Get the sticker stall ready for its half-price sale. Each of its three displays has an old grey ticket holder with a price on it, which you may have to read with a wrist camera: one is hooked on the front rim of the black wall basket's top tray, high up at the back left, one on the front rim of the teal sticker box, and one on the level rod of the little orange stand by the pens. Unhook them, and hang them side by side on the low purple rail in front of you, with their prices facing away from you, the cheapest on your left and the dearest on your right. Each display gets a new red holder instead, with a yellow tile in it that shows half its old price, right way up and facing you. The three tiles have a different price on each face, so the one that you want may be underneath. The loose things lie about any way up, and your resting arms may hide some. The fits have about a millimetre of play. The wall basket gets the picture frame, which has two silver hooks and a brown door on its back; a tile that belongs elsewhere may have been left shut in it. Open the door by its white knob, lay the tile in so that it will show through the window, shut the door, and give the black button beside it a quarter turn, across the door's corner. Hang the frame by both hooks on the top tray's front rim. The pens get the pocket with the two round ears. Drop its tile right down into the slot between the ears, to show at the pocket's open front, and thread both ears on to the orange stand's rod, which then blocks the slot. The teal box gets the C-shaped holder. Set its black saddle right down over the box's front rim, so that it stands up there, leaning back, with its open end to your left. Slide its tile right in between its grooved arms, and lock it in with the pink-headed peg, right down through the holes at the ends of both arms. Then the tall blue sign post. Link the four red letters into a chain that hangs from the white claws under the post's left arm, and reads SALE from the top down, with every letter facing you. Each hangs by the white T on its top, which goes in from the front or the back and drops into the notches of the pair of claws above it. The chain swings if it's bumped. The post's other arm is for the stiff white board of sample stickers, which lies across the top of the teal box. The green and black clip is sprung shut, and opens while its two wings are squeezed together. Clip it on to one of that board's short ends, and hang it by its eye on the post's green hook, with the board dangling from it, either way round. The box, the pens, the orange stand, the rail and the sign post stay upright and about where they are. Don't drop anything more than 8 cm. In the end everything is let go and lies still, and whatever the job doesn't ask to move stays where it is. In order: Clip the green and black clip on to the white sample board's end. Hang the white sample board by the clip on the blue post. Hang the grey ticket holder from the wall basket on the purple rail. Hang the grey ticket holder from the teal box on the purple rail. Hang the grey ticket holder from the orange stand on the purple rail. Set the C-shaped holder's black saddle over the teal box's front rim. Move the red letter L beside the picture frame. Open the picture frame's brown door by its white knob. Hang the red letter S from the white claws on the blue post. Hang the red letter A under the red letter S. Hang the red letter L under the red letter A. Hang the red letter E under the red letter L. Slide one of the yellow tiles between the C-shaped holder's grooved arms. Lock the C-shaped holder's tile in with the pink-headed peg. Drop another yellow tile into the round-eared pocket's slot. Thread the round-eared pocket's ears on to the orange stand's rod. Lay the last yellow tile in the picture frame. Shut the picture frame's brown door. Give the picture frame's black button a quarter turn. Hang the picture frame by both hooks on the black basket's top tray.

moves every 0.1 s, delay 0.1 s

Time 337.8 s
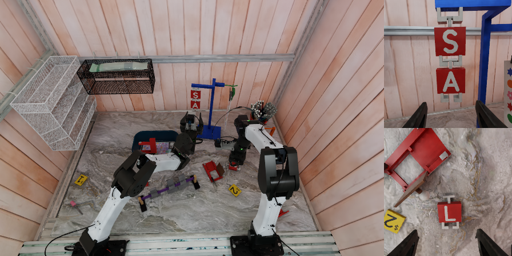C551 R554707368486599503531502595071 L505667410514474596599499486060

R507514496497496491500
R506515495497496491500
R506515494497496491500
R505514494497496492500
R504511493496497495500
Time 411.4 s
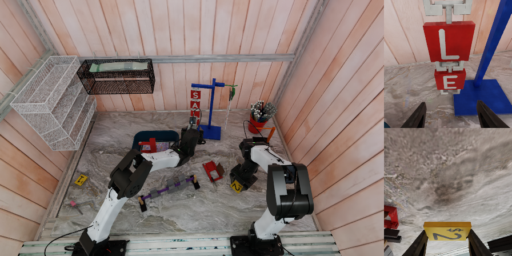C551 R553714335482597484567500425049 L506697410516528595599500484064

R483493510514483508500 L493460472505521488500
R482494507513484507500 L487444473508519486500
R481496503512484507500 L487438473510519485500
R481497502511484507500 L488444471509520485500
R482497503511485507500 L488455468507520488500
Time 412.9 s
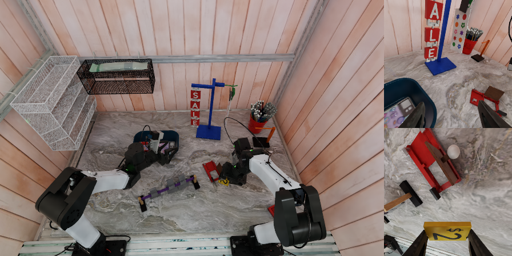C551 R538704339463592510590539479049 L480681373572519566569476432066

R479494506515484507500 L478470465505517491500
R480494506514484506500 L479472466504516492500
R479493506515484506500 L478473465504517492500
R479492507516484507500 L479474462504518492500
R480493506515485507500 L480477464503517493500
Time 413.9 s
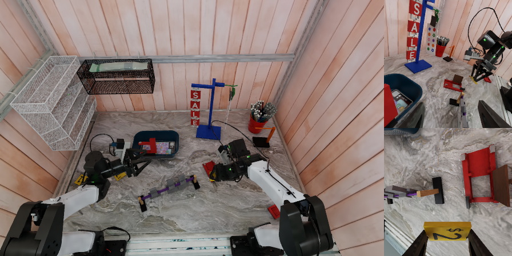C551 R527699341448583520585547523049 L458669351590505543542467415066

R474488507521480507500 L503492488502507499500
R473487506522480508500 L501493492503504499500
R473487506522481508500 L501494495503502500500
R474488506521482507500 L500494496
R479490506517486506500 L500495497
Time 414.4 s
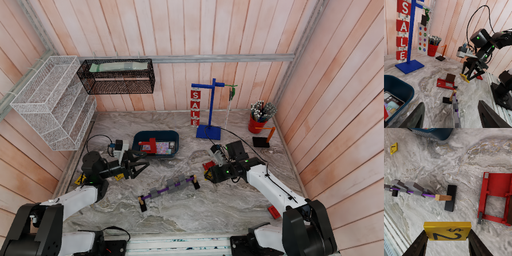C551 R520696341439575525574543552049 L459668348593503536535467412066

R481490506515487506500 L500497498
R483491505514489506500
R483492504514489506500
R484493503512490505500
R484493503511490505500
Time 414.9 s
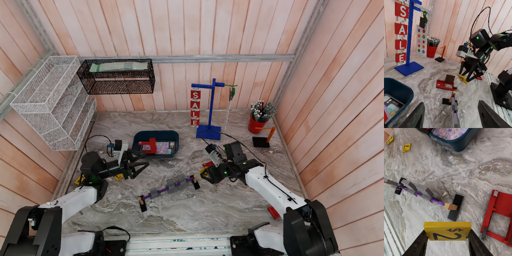C551 R516694343434570527566538565049 L459667347593502536534468412066

R483492503512490505500
R483493503512490505500
R486495503510492505500
R489496502507494504500
R491497502505496504500
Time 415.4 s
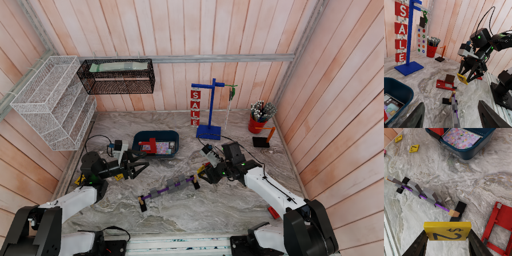C551 R513692343431567527560533573049 L459667347593503536535468412066

R492498501504497504500
R492498501504497504500
R492498501503497504500
R493498501503498503500
R495497502502498502500
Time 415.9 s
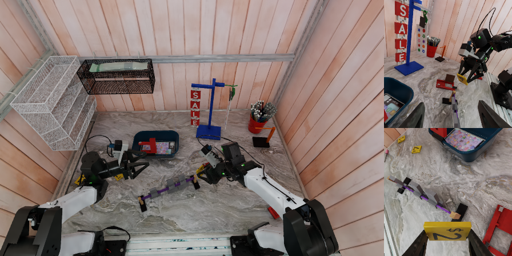C551 R512692343429565527558532574049 L459667347593503536535468412066

R497499501
R499501501
hold
R500502501
R501502500
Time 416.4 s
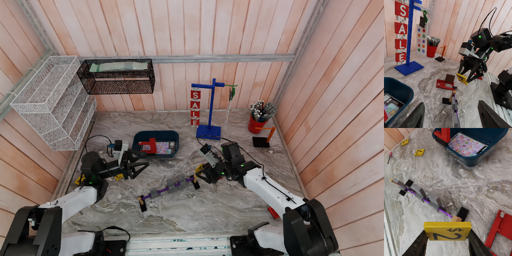C551 R511691343427563527557532576049 L459667347593503536535468412066

hold
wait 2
R494496501506496501500
R488493502512490502500
R483490503518486504500
R480489504521484504500
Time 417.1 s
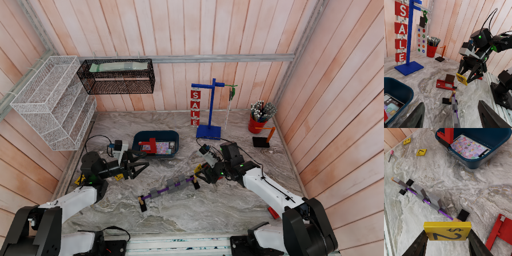C551 R509691344426561527553528580049 L459667347593503536535468412066

R479488504522483505500
R479487504523483505500
R479486504524483505500
R479486503524483505500
R478486503524483505500
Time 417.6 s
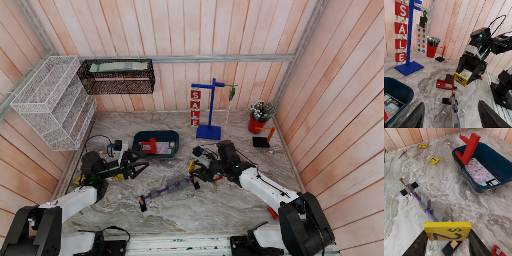C551 R501687346417550525532506595049 L459667347593503536535468412066

R479486503525483505500
R479485503525484506500
R479483504526484506500
R478482504526484506500
R478481504527484507500
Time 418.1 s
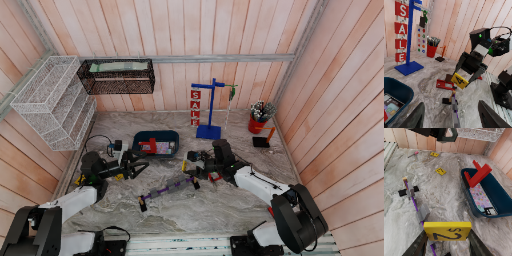C551 R495685346411540520514484598049 L459667347593503536535468412066

R478479505527485507500
R478476506528485508500
R478475506528486508500
R478476506528486508500
R478477505528486508500
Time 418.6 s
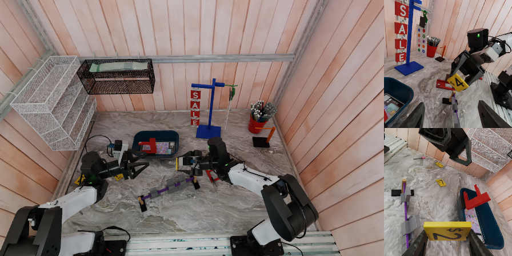C551 R487681348405530512498457590049 L459667347593503536535468412066

R478477505528486508500
R479478504528486509500
R479479503528487509500
R479480503527487509500
R479480503527488509500
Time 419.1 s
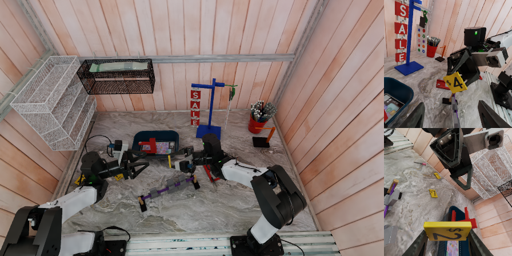C551 R479676349402519503489431572049 L459667347593503536535468412066

R486482503520491507500
R488484502519492507500
R488486502517493506500
R487488503517493506500
R490491502512495504500
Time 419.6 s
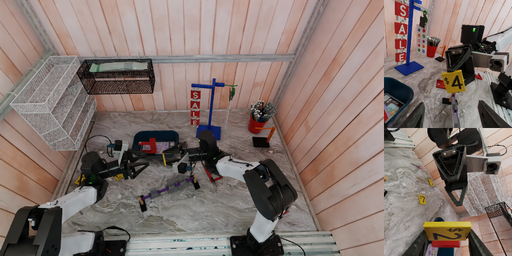C551 R474672350401511494487415551049 L459667347593503536535468412066

R492491502511496504500
R492491502511496504500
R490491502511496504500
R489492503511496504500
R491493502510497504500
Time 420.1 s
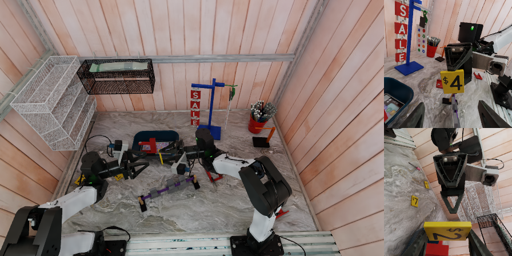C551 R470669351401508489488408537049 L459667347593503536535468412066

R494494503507498503500
R497496502504499502500
R497496503
R497497503
R498497503
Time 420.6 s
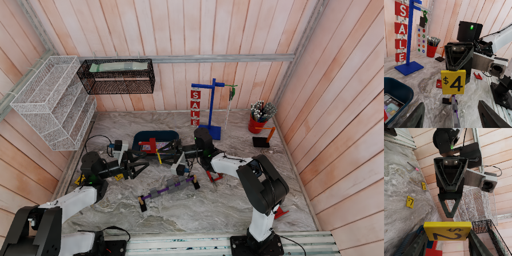C551 R469668350401506486490406532049 L459667347593503536535468412066

R498498503
R499499502
hold
hold
hold
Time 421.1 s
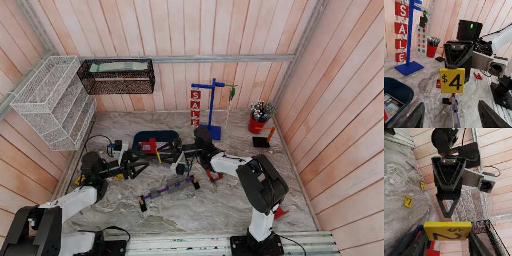C551 R469668351401506486490405531049 L459667347593503536535468412066

L503499501
L505498502501499499500
L512498503
L517499505
L516501504
L514502507
L512501508
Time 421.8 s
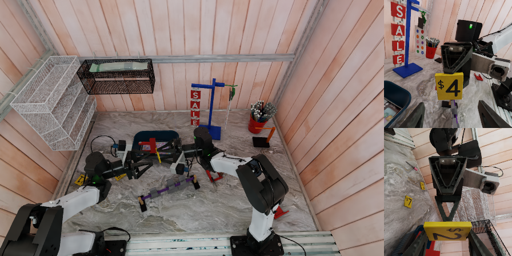C551 R469668351401506487490406531049 L462667348593502536535469411066

L514499507
L511497507
L510495508
L510494509
L512495509
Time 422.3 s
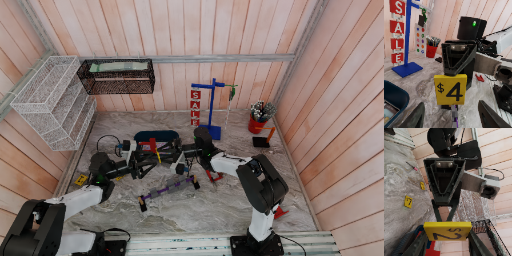C551 R469668351401506487490406531049 L466668349593503537536468412066

L512495508
L510495507
L507495506
L505495506
L505495505
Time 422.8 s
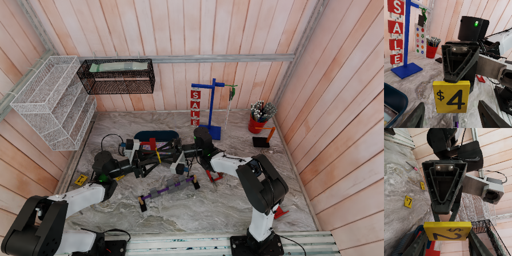C551 R469668351401506487490406531049 L468668350593503537536468412066

L505495504
L505495504
L503496503
L502497502
hold
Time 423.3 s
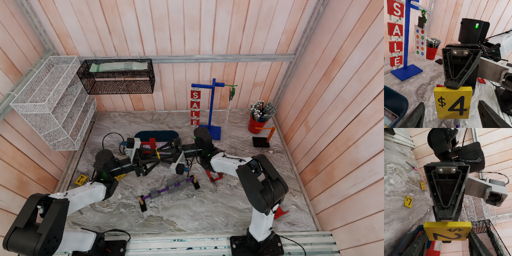C551 R469668351401506487490406531049 L469667351593502537536469412066

hold
hold
hold
hold
L500501500500500500468
L500501500500500500468
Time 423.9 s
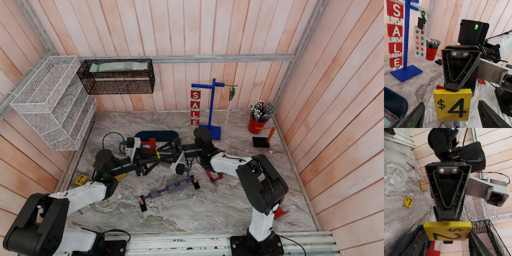C551 R469668351401506487490406531049 L469667351593502537536469412058

L500501500500500500483
L500501500500499500495
L499501500500499500495
L499501500500499500495
L499501500500499500505
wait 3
R500500500500500500514
R500500500500500500511
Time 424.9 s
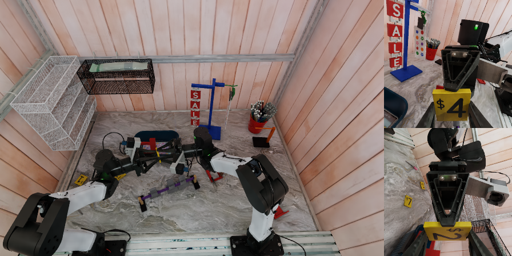C551 R469668351401506487490406532053 L469667351593502537536469412039

R500500500500500500506
L501502497
L501501497
L501500497
L500500498
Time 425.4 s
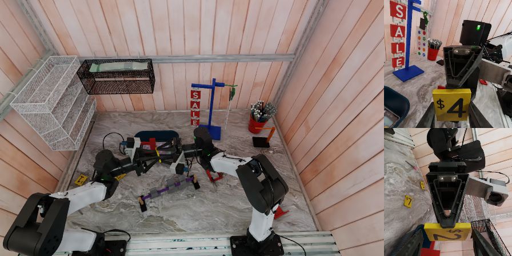C551 R469668351401506487490406532060 L469667351592502539537469412039

R505500501
R509500502
R518500503
R524499502
R527499501
R521498497
R517495493
R516494493
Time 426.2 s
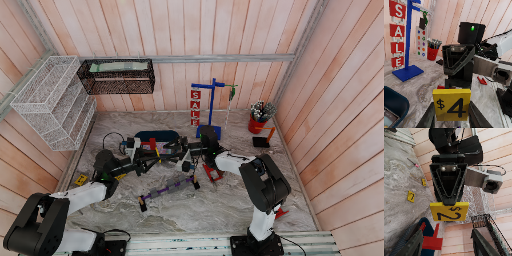C551 R475669354401506488490406533060 L469667351592502538537469412039

R517495493
R517495495
R516496494
R515496494
R515496494
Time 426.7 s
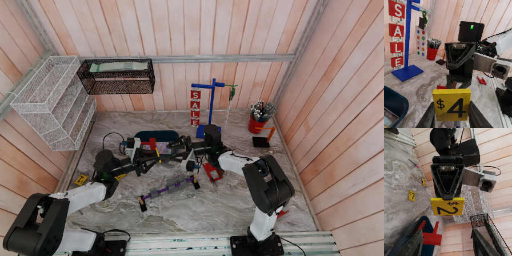C551 R478668354401506488490406532060 L469667351593502538537469412039

R513496494
R510497493
R507497493
R506497493
R506497493
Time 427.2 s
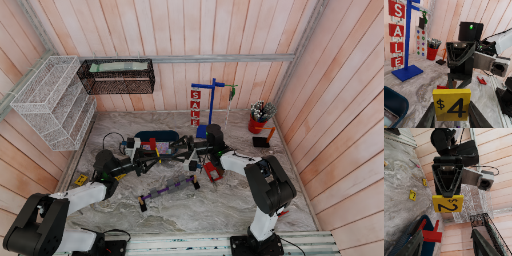C551 R480668354401506487490406532060 L469667351593502538537469412039

R506497494
R505497495
R503498498
R502500499
hold
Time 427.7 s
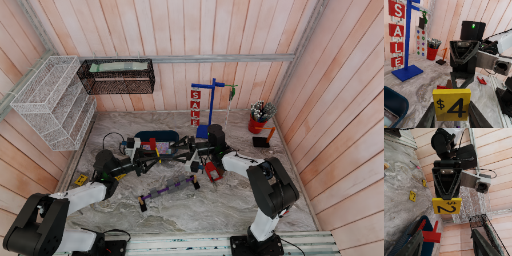C551 R482667353401506486490406531060 L469667351593502538537469412039

hold
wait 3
L493509509498493502500
L486517518495486505500
L477523522494479508500
L469526523495475511500
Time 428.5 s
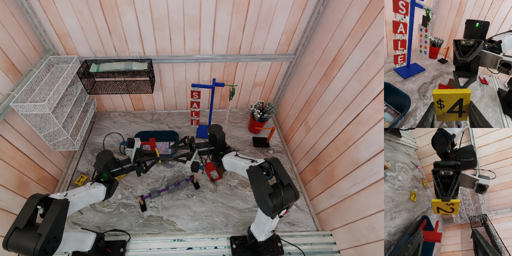C551 R482667353401506486490406532060 L468669353591504542541467415039

L464527523497473513500
L462528524497473514500
L461529524497472514500
L459529523496472514500
L458527522497472514500
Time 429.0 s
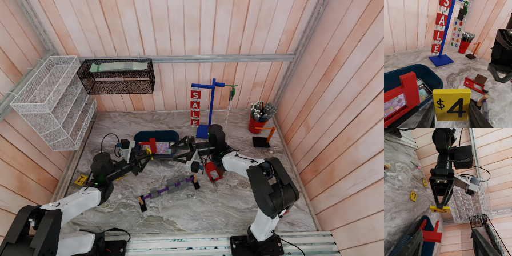C551 R482667353401506486490406532060 L456677360572518567569471434039

L457524522498471514500
L458522521499471514500
L458521520499471514500
L457518520499471513500
L456517520499470513500
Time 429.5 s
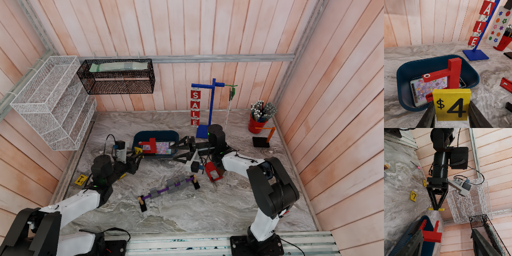C551 R482667353401506486490406532060 L442685366543529586590481461039

L459519520499472512500
L463519519499474511500
L467515519501476511500
L471509519503478511500
L482505522504484509500
